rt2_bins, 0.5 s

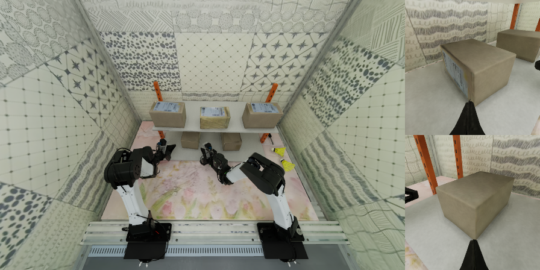R 415 59 83, 81 56 -15, 57 -82 -1, 0. L 441 238 89, 74 -67 -13, -67 -74 -1, 0. Camera -36 57 783, 63 0 -77, 0 -100 0

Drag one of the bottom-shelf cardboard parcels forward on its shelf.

0 130 129 127 127 128 128 255 130 128 127 129 127 127 255
